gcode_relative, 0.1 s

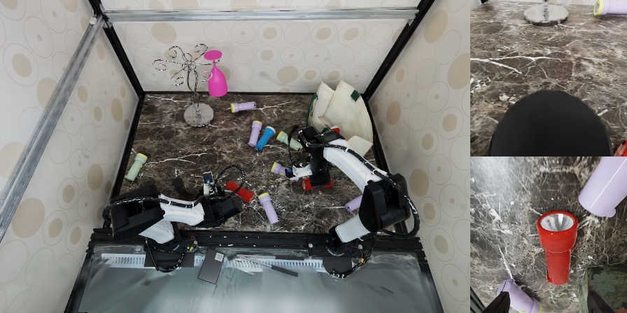R 230 -242 101, -2 -20 -98, 100 5 -4, 67. L 215 169 59, 89 18 -42, 20 -98 0, 39. Camera -178 44 985, 49 3 -87, 3 -100 -2

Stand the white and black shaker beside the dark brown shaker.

T1 G91 G1 X-0.2 Y0.4 Z0.2 A0.0 B0.0 C0.0 S67.3
T2 G91 G1 X0.1 Y-0.1 Z0.3 A0.0 B0.0 C0.0 S0.0
